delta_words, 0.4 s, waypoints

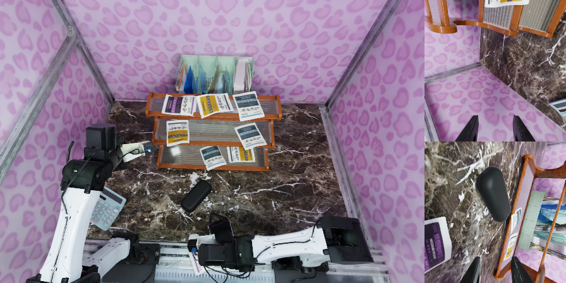R 2 859 205, -31 59 75, -21 -81 55, 34. L -301 661 388, -13 70 70, 12 71 -69, 36. Camera 973, -1 85 53, 100 1 0

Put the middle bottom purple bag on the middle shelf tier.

R right 2 down 6 near 52 tipaway 1 cw 1 tipright 1 close 1 L left 34 down 23 near 22 tipnear 6 cw 3 tipright 1 close 1
